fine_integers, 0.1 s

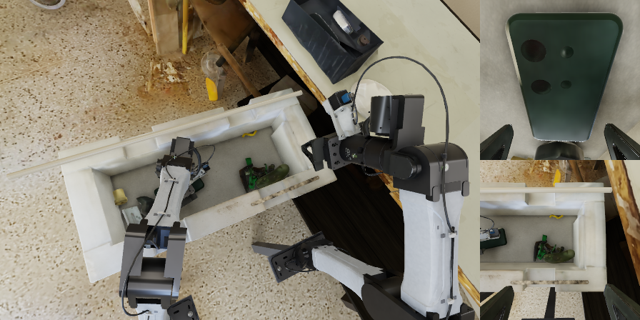R 279 -277 504, 48 0 -88, 0 -100 0, 92. L 356 70 165, 1 11 -99, -97 -23 -3, 92. Camera 203 69 993, 20 -28 -94, -38 -91 19
27896,-27699,50381,30408,40,7806,9220,35557,6969,16548,-23889,18917,1018,9220

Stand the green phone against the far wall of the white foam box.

27898,-27700,50384,30407,40,7809,9220,35503,6692,15477,-23832,19069,1376,9220
